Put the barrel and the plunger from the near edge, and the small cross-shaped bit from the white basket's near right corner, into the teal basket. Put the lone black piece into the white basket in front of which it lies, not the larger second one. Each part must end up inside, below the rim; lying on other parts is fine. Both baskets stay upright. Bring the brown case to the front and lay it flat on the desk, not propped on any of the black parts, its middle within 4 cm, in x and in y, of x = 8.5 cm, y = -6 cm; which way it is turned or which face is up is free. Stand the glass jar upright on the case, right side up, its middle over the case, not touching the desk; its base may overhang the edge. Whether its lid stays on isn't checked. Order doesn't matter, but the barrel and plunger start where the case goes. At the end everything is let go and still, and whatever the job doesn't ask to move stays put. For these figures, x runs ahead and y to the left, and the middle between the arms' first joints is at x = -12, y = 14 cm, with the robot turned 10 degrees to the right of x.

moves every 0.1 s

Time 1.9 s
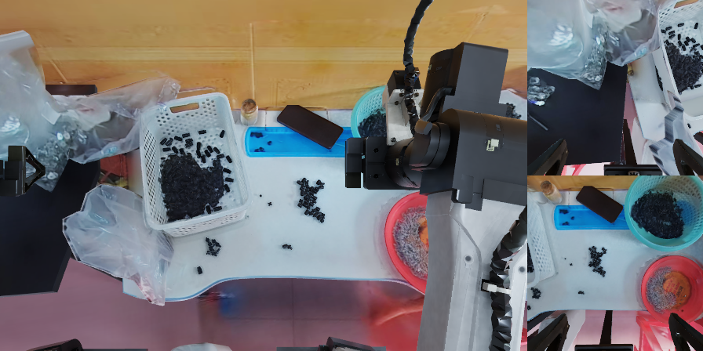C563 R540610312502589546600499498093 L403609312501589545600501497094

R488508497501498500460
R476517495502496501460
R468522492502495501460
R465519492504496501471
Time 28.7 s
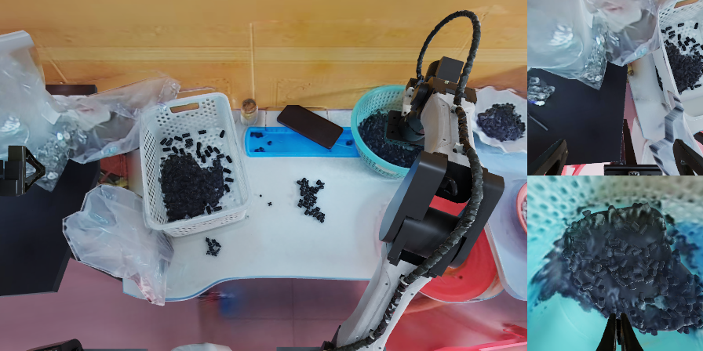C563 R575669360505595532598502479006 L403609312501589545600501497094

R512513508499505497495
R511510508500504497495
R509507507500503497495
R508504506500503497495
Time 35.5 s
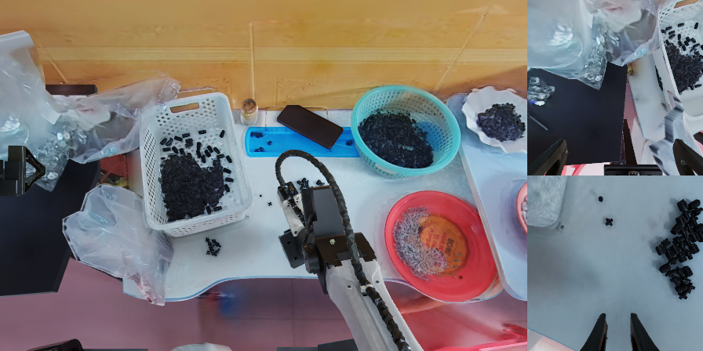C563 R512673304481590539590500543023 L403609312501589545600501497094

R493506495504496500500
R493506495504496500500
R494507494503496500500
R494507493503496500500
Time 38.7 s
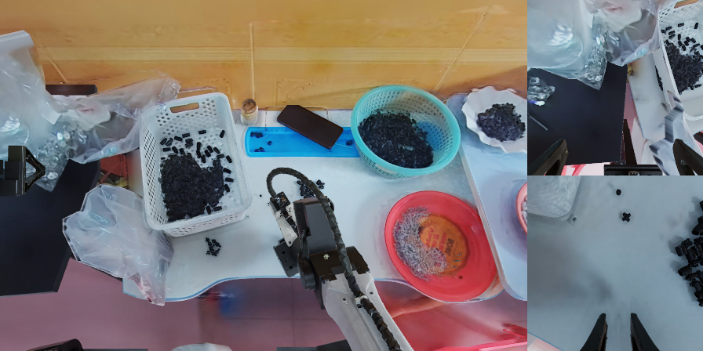C563 R510676302479588543588498548023 L403609312501589545600501497094

R495493529513499511500
R492492536516498513500
R486492542518497513500
R483490544519496512500
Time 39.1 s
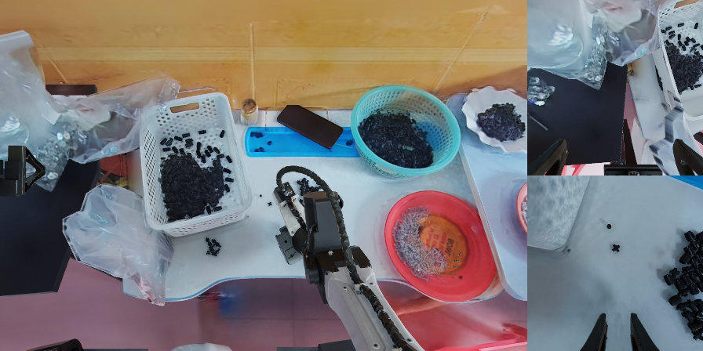C563 R508676311470580553588501548023 L403609312501589545600501497094

R483489541518496510500
R484490536516498508500
R485492529514500506500
R487495524511501505500
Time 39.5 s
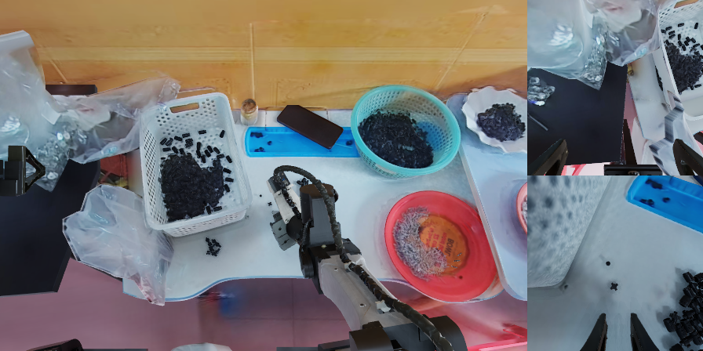C563 R504676320464570561586500551023 L403609312501589545600501497094

R489496520509502504500
R493497518507503503500
R495497515506503503500
R496499514505503502500
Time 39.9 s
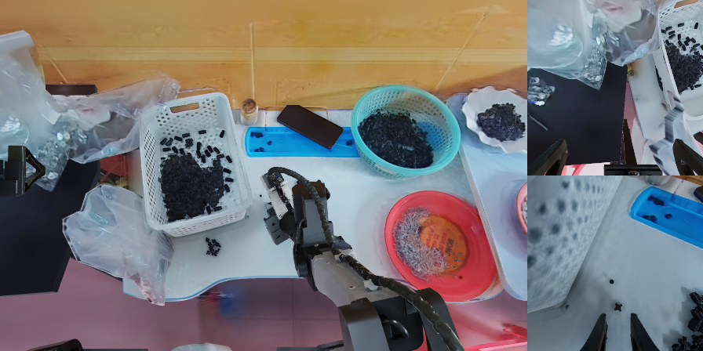C563 R501675324462566565586499551024 L403609312501589545600501497094

R497500513505503502500
R496501512504503502500
R498500510503503502500
R499499507503503501500
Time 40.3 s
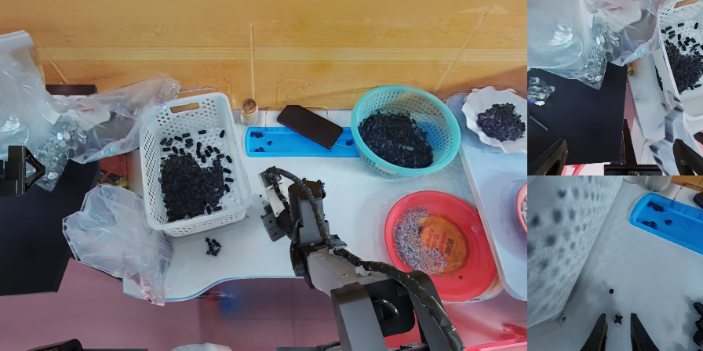C563 R499676326462564567586498550024 L403609312501589545600501497094

R501498506502503501500
R501499504
R501500503
R501501503
R501501503
R501501503
R501501502
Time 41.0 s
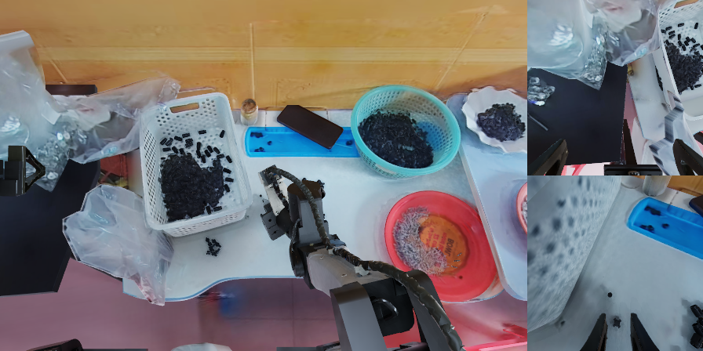C563 R499675327463562569587498549024 L403609312501589545600501497094

R501501502
R501501502
hold
hold
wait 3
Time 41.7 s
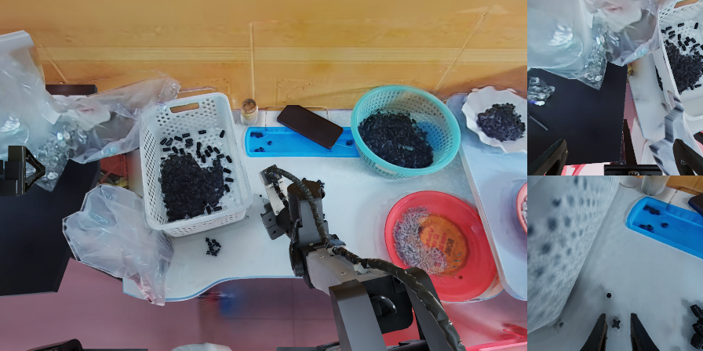C563 R499676327463562569587498549024 L403609312501589545600501497094

hold
R501502500499500500500
R501505498498500500500
R501506498
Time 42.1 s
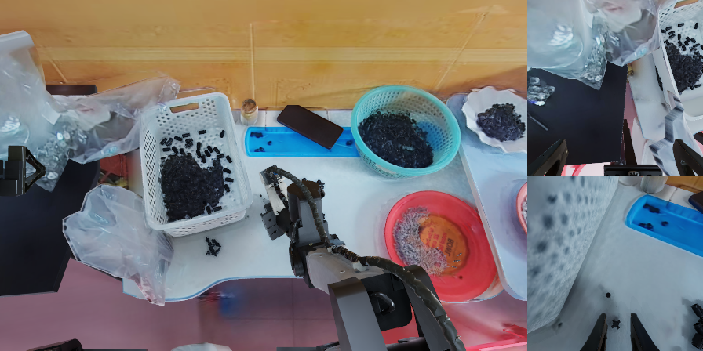C563 R500677327463563569588498548024 L403609312501589545600501497094

R501507498497500500500
R501507497
R501507497497500499500
R501508497497500499500
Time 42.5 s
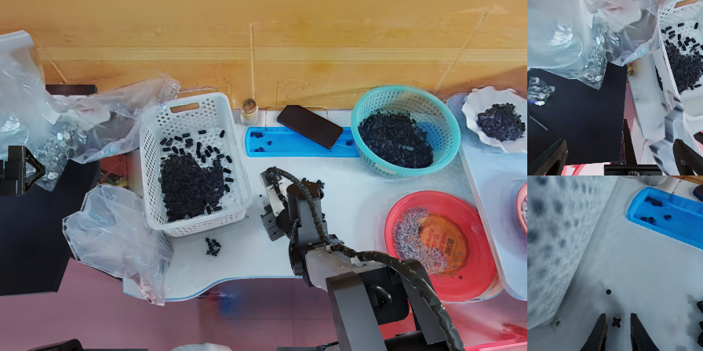C563 R500678326464565567588499548024 L403609312501589545600501497094

R501508497497500499500
R501509496496500499500
R501509496497500499500
R501509496496500500500
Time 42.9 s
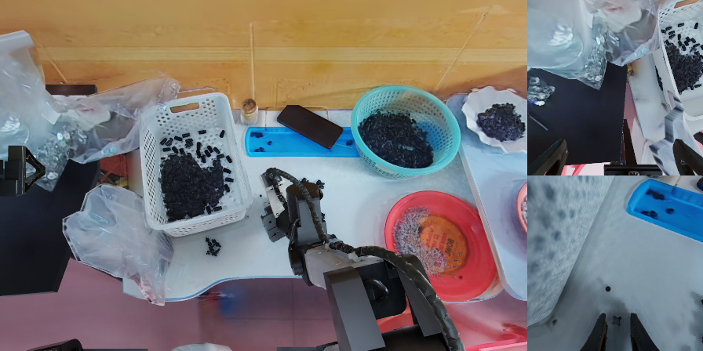C563 R500680326464566566588499548024 L403609312501589545600501497094

R501511495496500499500
R501513493495500499500
R500500500500500500500
R500500500
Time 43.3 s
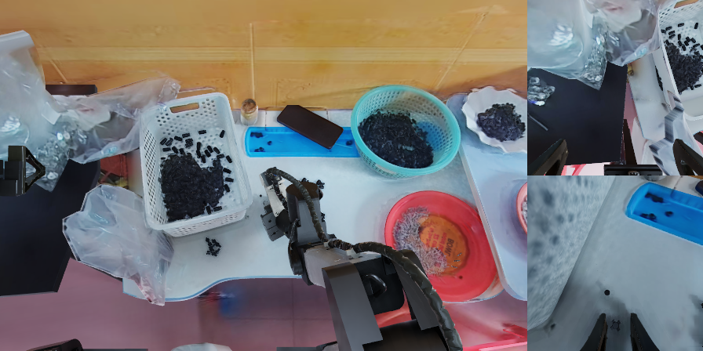C563 R500680327464565567588499548024 L403609312501589545600501497094

hold
hold
R500501499499500500477
R500501499500500500477
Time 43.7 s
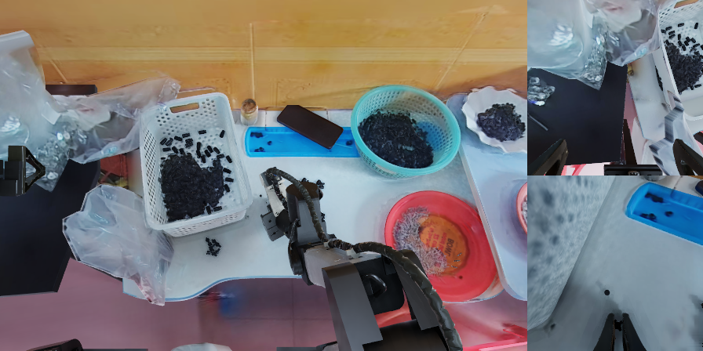C563 R500680327464565567588499548008 L403609312501589545600501497094

R500501499500500500491
R500501499500500500495
R500501499499500500495
R500501499499500500495
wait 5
R511486500498502501495
R522472502497504502495
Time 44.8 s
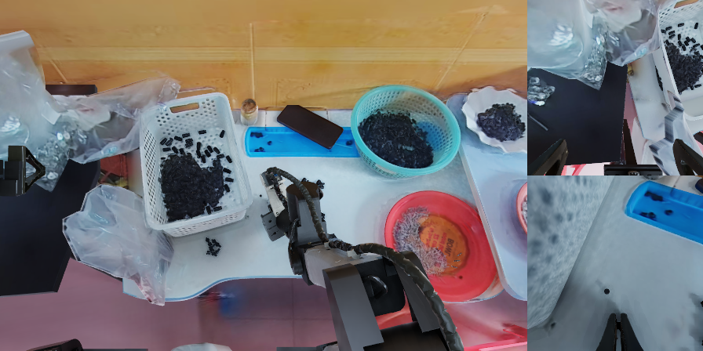C563 R501679326465566567589500546006 L403609312501589545600501497094

R536458508496506503495
R542450514496506504495
R544456514493505503495
R543465509490504502495
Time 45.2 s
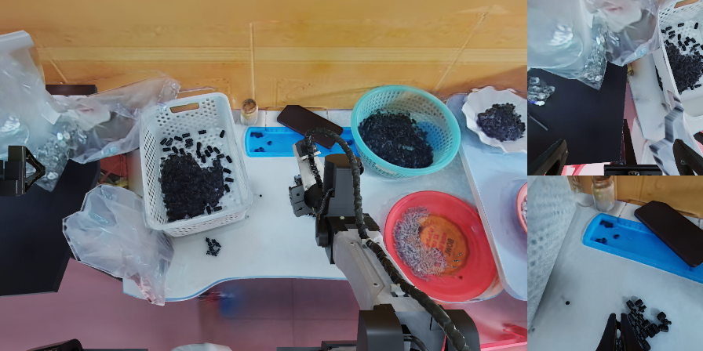C563 R517663335472565570594503534006 L403609312501589545600501497094

R538474506489503502495
R533479505490502502495
R529484505490501502495
R529487506490502502495
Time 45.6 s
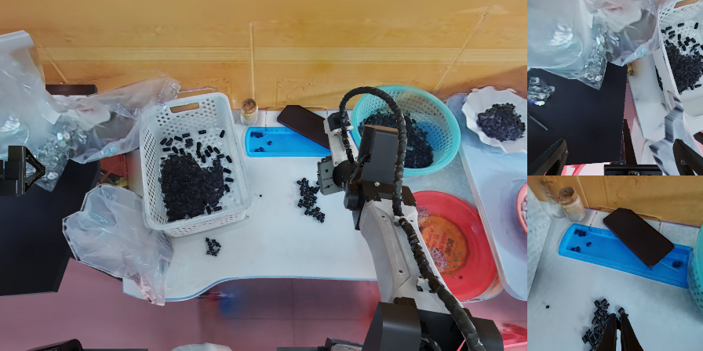C563 R530655340477570567596506526006 L403609312501589545600501497094

R530485508491503501495
R531484510492503501495
R533486512491504500495
R535489513490506500495
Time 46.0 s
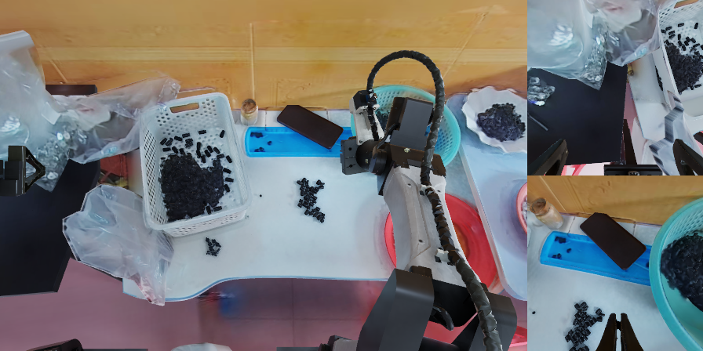C563 R541649345482575563598508519006 L403609312501589545600501497094

R535492513490507500495
R538498512489508499495
R540503512489509498495
R541506512488510498495
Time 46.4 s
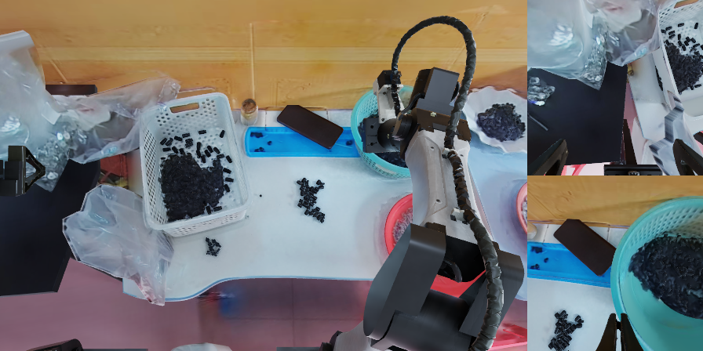C563 R553648352488581558599508509006 L403609312501589545600501497094

R540512511488511498495
R539516511488511498495
R538519510488512498495
R536525509488512498495
